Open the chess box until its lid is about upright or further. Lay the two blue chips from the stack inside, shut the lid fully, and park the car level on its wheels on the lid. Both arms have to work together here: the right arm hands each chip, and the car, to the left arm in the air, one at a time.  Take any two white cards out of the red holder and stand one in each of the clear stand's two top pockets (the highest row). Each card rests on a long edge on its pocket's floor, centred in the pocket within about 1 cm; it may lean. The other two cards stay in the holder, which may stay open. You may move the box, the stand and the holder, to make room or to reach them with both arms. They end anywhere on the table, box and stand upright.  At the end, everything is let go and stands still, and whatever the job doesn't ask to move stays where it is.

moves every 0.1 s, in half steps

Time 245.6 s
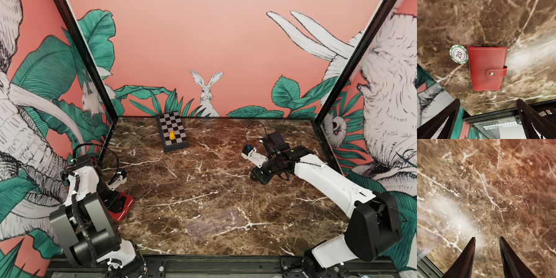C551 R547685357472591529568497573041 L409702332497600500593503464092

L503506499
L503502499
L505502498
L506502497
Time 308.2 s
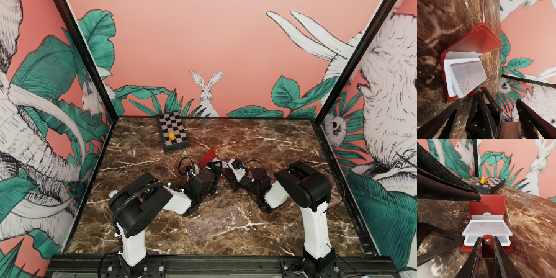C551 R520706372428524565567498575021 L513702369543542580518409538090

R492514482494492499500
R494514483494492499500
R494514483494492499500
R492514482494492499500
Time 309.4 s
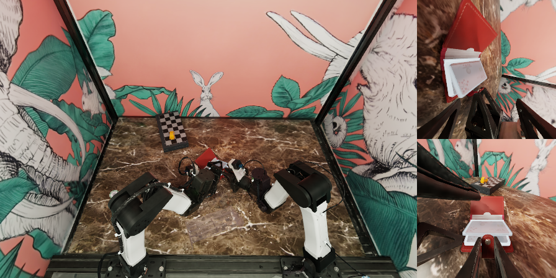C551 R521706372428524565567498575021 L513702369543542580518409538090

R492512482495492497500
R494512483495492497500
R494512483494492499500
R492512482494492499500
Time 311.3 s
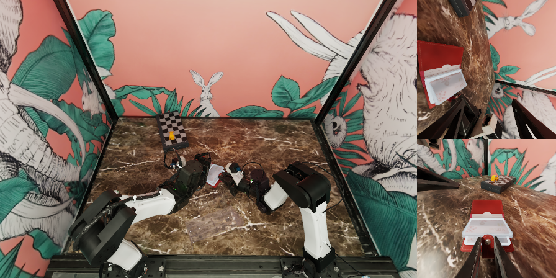C551 R517708367421526555557500582021 L500684370536542583518409538073

R513500526499484493500 L509552452450548543484
R509498528499478493500 L508556445448550544484
R509498528500478491500 L504560440445550545484
R511500529501478489500 L502562439443550544488
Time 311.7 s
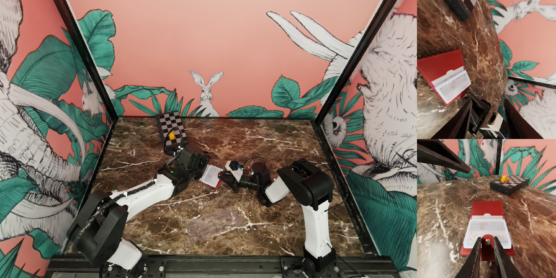C551 R516707367412526540542500591021 L499682372536560572539420547050

R512502527501478489500 L500570438440550544494
R512502527501478489500 L498578435440550544500
R512502527503478490500 L495576431439548543500
R511500529505476491500 L494568430440548542500
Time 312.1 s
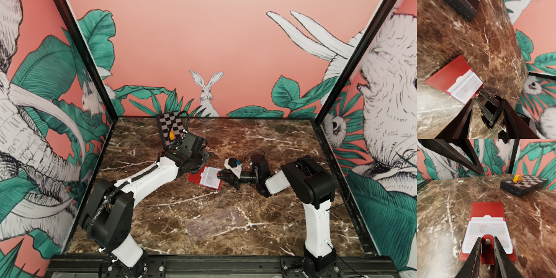C551 R515707367407529523525501597021 L497685375531578555560440552047

R513502530506476490500 L492560429441546540500
R513502530506476490500 L488554427439544539500
R514502528506476490500 L487554426439542539500
R514504528506476490500 L485550425437542538500
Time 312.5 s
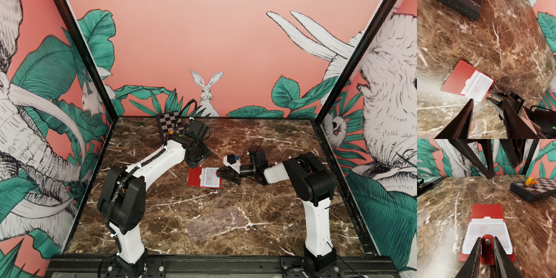C551 R514706369405530506506500600021 L496687377520591537577462551047

R515506527506476490500 L482548423436540540500
R515508522506476490500 L480544422437538538500
R519510520504486489500 L481538420447530530500
R521512516504486489500 L477534418448528531500
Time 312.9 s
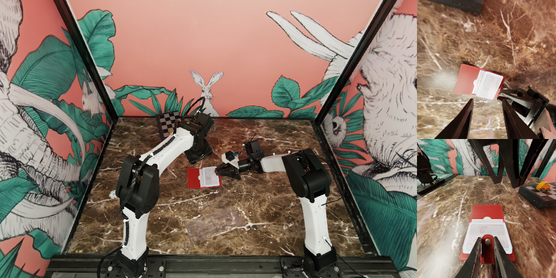C551 R513705370405531492491500600021 L494690377509598520588483545047

R521512516505484487500 L477530423447528532500
R519510522504486489500 L483524433453524526500
R521508519505484487500 L487524430460518519500
R523508516505480487500 L487520421463512513500
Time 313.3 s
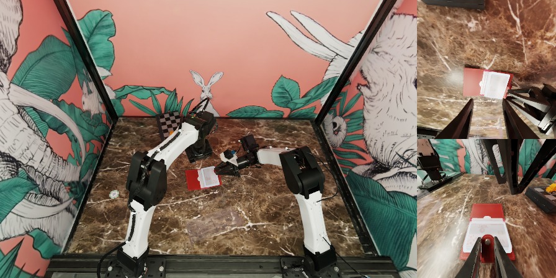C551 R512705372407532481479499598021 L493692378499599511592496539047

R522508515505474487500 L493514427468508507500
R525508509503472486500 L498512435472506505500
R531510499502480485500 L500514438473506503500
R534508489499488486500 L502514439475506504500
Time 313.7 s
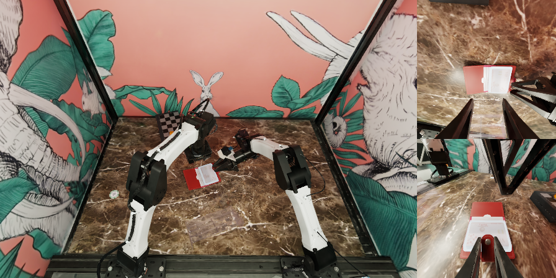C551 R511705374411533470467496594021 L492692376498600510592498539047

R535506487498496487500 L504514440476506502500
R530506501500500488500 L503514442476506502500
R527508509502500488500 L504514440474506501500
R525508512504502489500 L504514440474506501500
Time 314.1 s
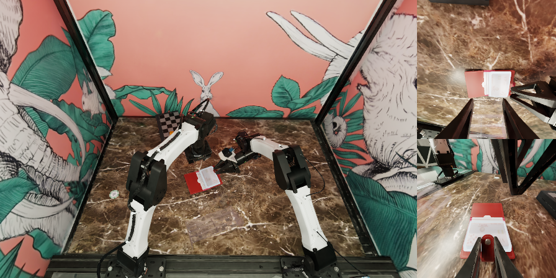C551 R512705372412533467464499593021 L492692376498599510592499538047

R524508514504502489500 L504514440474506501500
R524508514504502489500 L504514440474506501500
R524508514504502489500 L504514440474506501500
R523508516504504489500 L504514440474504501500
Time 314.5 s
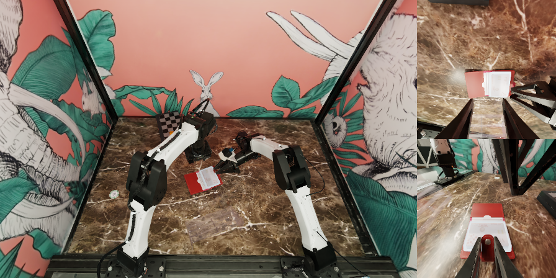C551 R512705372412533466464499593021 L491692376497600509592499538047

R525508516504504489500 L504514440474504501500
R523508516504504489500 L505514443477504501500
R523510516506504490500 L507514447477504501500
R523508516506504490500 L506512448477504501500
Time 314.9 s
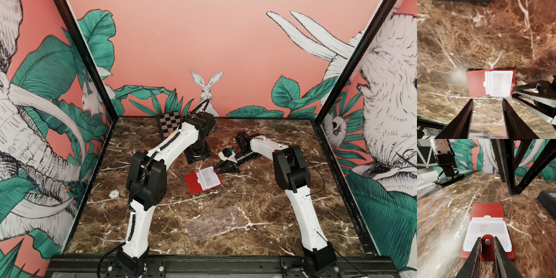C551 R512705372412533466464499593021 L491692376497600508592500538047

R523508516506504490500 L506512448478504499500
R523508516504504489500 L508512449479504500500
R523508516504504489500 L510512450479504500500
R523508516504504489500 L510514450479504500500
R523508516504504489500 L509514452479504500500
R523506516504504489500 L507512451479504500500
R523506516504502489500 L507512451479504500500
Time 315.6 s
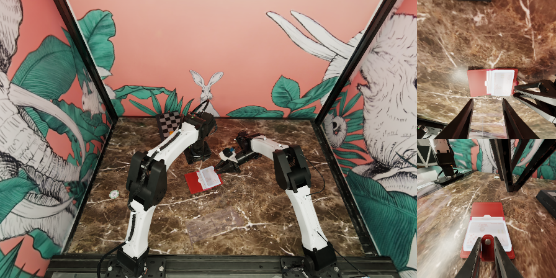C551 R513705372412533467465499594021 L491692375496600508592500538047

R518506513505502491500 L509512452479504500500
R513506510505500491500 L509512452479504500500
R510508506505500491500 L509512452479504500500
R510508506505500491500 L509512452479504500500
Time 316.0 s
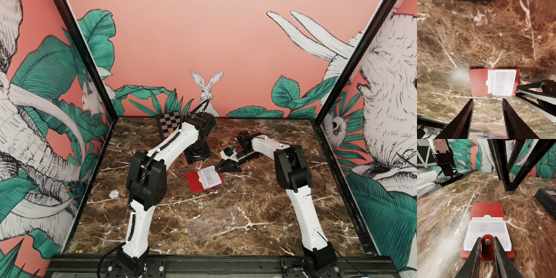C551 R514705373412534468465499594021 L491692375496600508592500538047

R510508506505500491500 L509512452479504500500
R510508506505500491500 L506512457481504501500
R510508506505500491500 L504512465484502500500
R509506505504500493500 L502510476488502500500
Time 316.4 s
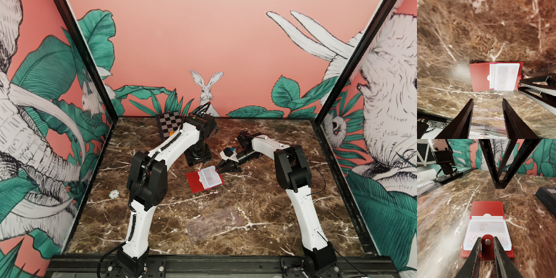C551 R515706373412536468465499594021 L492692371497600502593502537047

R506502506503500495500 L498510483493500501500
R504500505 L499508486
R502498504 L498508487
L500504491
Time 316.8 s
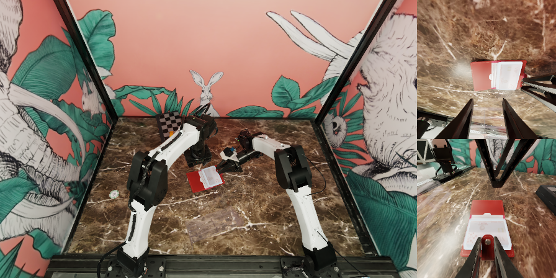C551 R515706373413537468465499594021 L492693371497600500593503537047

L500504491
L500504491
L500504491
L500504491
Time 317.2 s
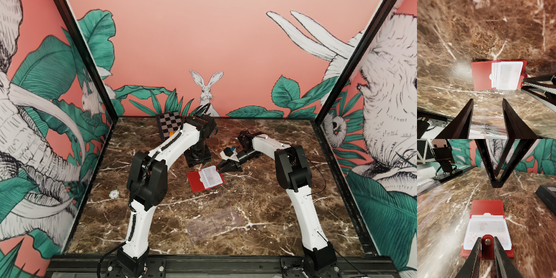C551 R515706373413538468465499594021 L492693371497600500593503537047

L500504491
L499502493
L500500496
hold
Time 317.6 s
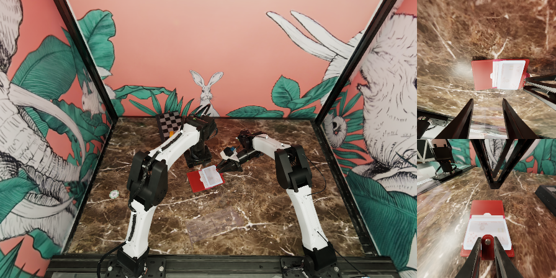C551 R515706374413538468465499594021 L491694370497600499593503537047

hold
R498500499502500501515
R498502499502500501515
R500502500502500501510
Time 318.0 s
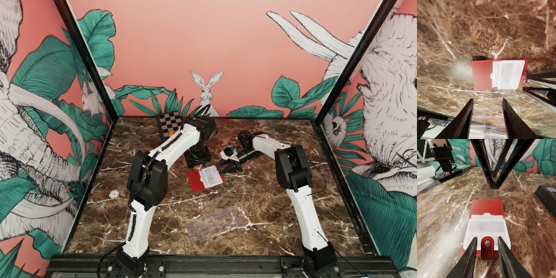C551 R515706374413538468465499594035 L492694370497600499593503537047

R498502499
hold
hold
hold
hold
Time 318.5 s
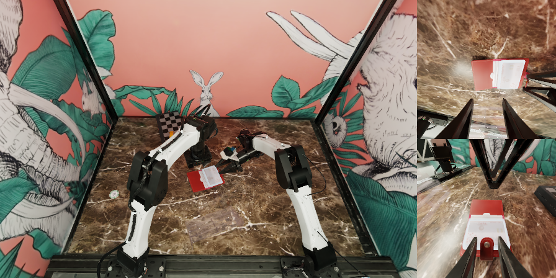C551 R515706374413538469465498594035 L492694370497600499593503537047

R514496503
R532492509
R549488514498504496494
R558490515497506494494
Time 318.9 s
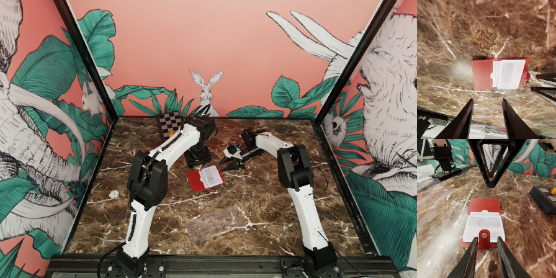C551 R519704376412538470466496594033 L491694370497600499593504537047

R568496506496516486488
R571496504498522483488
R575488506503528479488 L517514510
R571470524514530480489 L535530520
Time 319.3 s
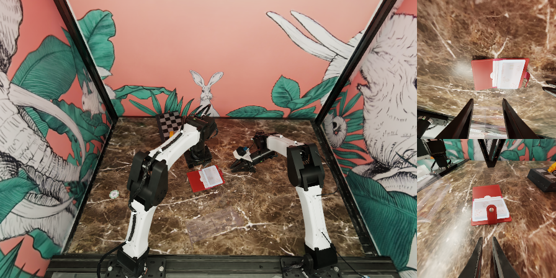C551 R532708376413545479478504597014 L492694370497600499593504536047

R546464528515522486491 L551544531500498500500
R520472521512512491493 L555550538
R502484513507506495495 L540538532501494498500
R497490501 L529530526503492499500
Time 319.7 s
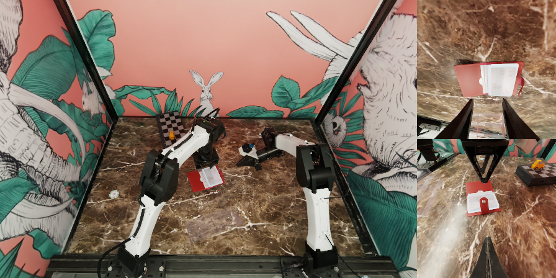C551 R537705379414549488486499599000 L499701373496600497593505535047

R497486498 L526524524504492498500
R495482497 L527526525505494498500
R495482497 L524526523504496498500
R495480497 L520526521504496498500
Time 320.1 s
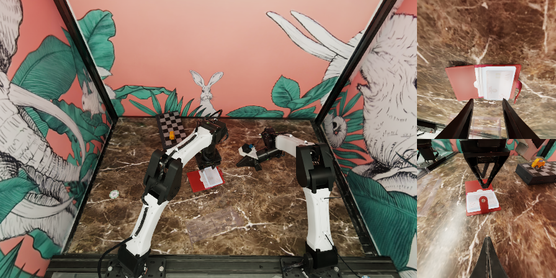C551 R537706379414550488486499599000 L502704374495600496593506536047

R495480497 L518522521505496498500
R495480497 L518522521506496497500
R495480497 L519522520506496497500
R495480497 L518524521505496498500
